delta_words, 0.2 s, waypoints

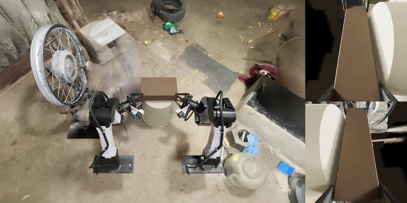R 143 879 490, -85 5 52, 0 -100 9, 61. L -78 879 491, 85 5 53, -1 100 -9, 61. Camera 1213, -1 88 47, 100 1 0

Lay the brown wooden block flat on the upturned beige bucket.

R right 2 up 2 tipnear 1 cw 1 open 13 L up 2 tipnear 1 tipright 1 open 13
